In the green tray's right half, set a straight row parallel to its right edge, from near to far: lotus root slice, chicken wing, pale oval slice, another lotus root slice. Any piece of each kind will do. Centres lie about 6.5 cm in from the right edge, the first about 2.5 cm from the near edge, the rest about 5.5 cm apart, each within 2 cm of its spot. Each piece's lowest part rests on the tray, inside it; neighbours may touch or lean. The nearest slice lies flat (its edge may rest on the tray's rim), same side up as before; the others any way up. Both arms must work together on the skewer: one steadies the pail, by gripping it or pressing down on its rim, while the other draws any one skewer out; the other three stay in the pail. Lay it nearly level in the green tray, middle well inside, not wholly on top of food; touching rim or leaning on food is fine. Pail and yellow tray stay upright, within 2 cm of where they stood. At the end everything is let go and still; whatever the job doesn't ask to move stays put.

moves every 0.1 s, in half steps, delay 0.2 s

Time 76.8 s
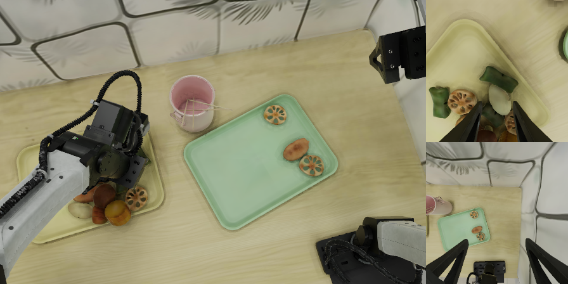C572 R576625330490588546597499523094 L456694299507599515592499460049

L504520499
L503518496
L503516496
L503514494
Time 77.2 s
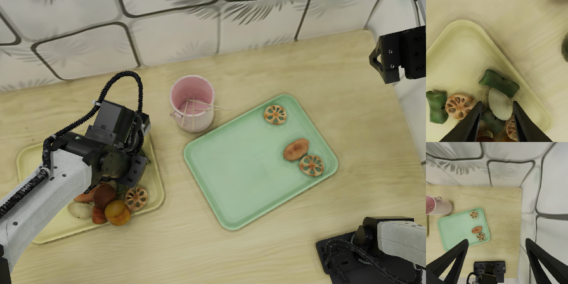C572 R576625330490588546597499523094 L456696300508598516592499460049

L503514494
L503514494
L503512494500498500495
L504506499502498500495
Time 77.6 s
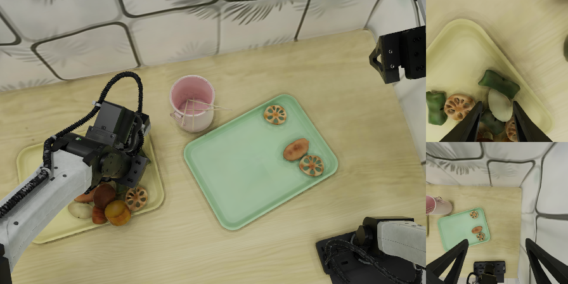C572 R576625330490588546597499523094 L456696300508598516592499460049

L504502501502500500492
L502502500500500502492
L498500500500500502492
L498500500500500502492
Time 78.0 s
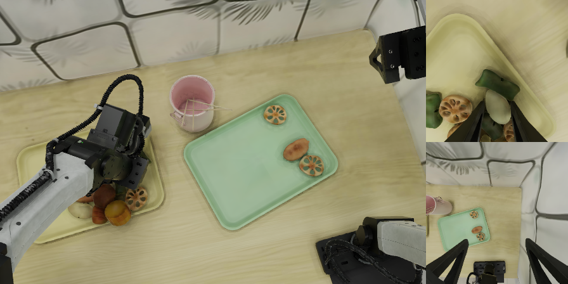C572 R576625330490588546597499523094 L456697299508598517592499461040

L498500500500500502495
L498500500500500502495
L498500500500500502506
hold
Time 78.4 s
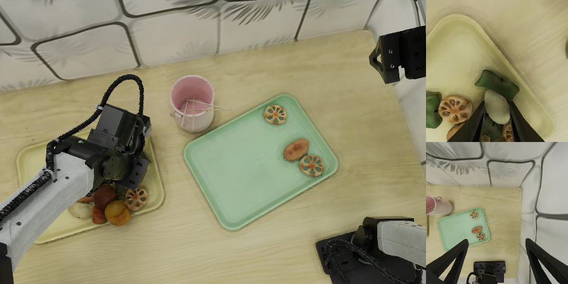C572 R576625330490588546597499523094 L456697299508598517592499461038

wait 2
L498476500
L498452500
L500420502
L502394502
L514394476510506498500
L524404447516510498500
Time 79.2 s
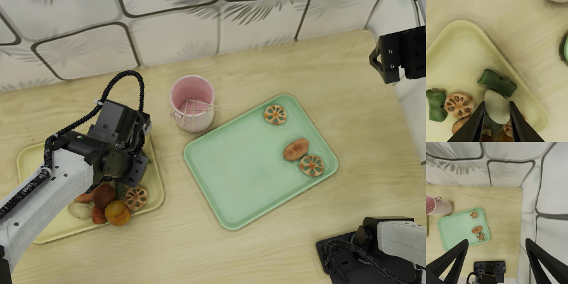C572 R576625330490588546597499523094 L457693300507599515592499461038

L524424435516512498500
L532462432516512500500
L538490437518512501500
L548504438522514499500
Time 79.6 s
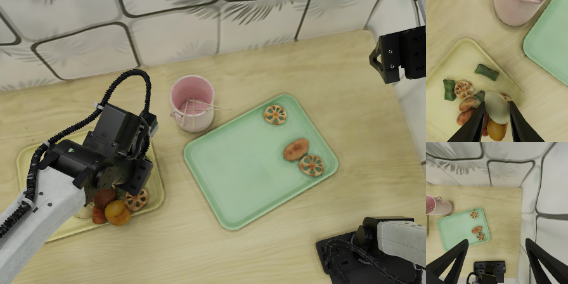C572 R576625330490588546597499523094 L462681294510597523589501454038

L539492467523508495500
L553480498528506490500
L569478514530506488500
L586484509530512490500
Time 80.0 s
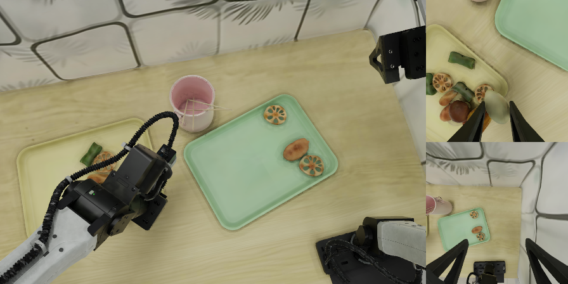C572 R576625330490588546597499523094 L469684282509597524584506446038

L568488508524508491500
L563492524521506493500
L567492536519504493500
L587488541519508493500
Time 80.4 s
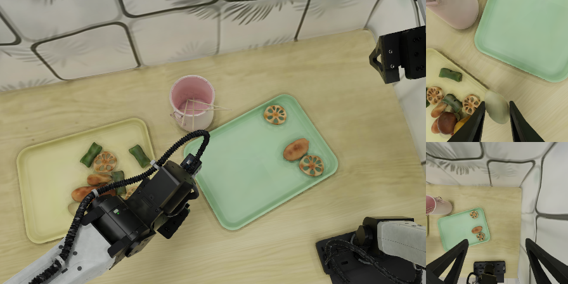C572 R576625330490588546597499523094 L481684280514593533579509439038

L579474542520508489500
L581466551520508487500
L580466557518508489500
L594470561518510491500
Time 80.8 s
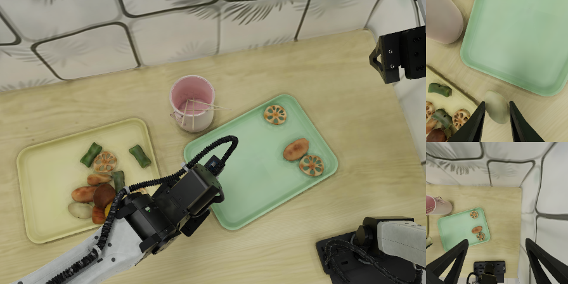C572 R576625330490588546597499523094 L490687282515592535576512436038

L575472550516510490500
L574474548515512492500
L575474554515514492500
L590474562515518492500
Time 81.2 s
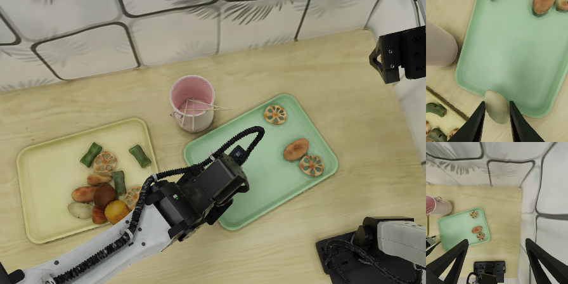C572 R576625330490588546597499523094 L502687288519591537573512433038

L571476549513516492500
L571476549513516492500
L577476552513518492500
L590478560511520492500
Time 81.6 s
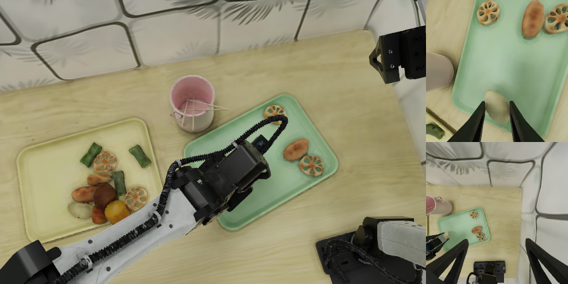C572 R576625330490588546597499523094 L512687295521590539569514429038

L572480545509518493500
L566484542509520493500
L566486544507522495500
L579488554507526495500
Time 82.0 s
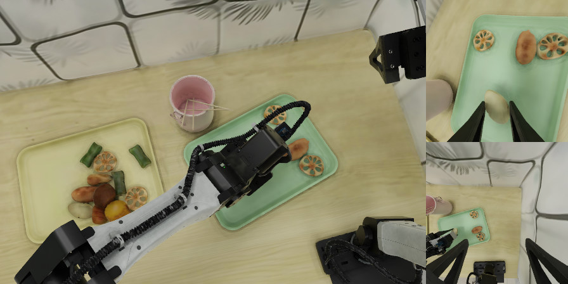C572 R576625330490588546597499523094 L522687303525587542565516426038

L562490542503522494500
L554492543503522496500
L552494546503522496500
L557494553503524496500
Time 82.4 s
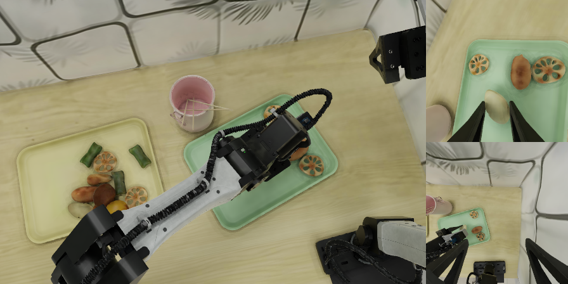C572 R576625330490588546597499523094 L533688311530585542559518421038

L545496547501522496500
L530502541500518498500
L519504535498514498500
L513504532498512498500
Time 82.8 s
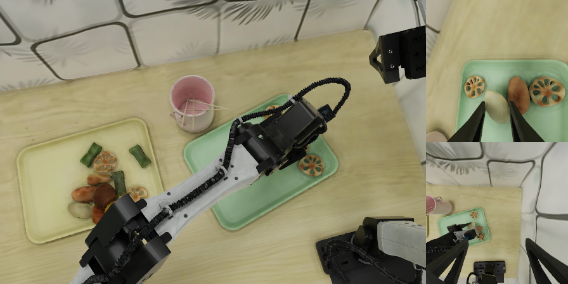C572 R576625330490588546597499523094 L543689317535584541551519416038

L512502528498510498500
L507498523498508498500
L501500518499506496500
L496504514499506496500
